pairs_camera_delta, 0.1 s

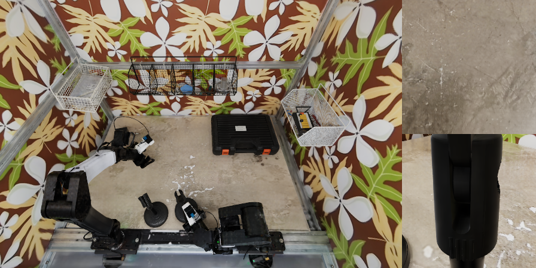R -72 321 776, -57 -52 64, 80 -50 32, 15. L -278 114 921, 46 16 87, 67 58 -46, 83. Camera 889, -2 -62 -79

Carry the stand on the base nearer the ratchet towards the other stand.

R: position x=+3 y=-2 z=+2 rotation rx=+0.4 ry=+1.0 rz=+6.1 grip=-15 | L: position x=-8 y=-5 z=-6 rotation rx=+4.8 ry=-4.1 rz=+13.3 grip=+7
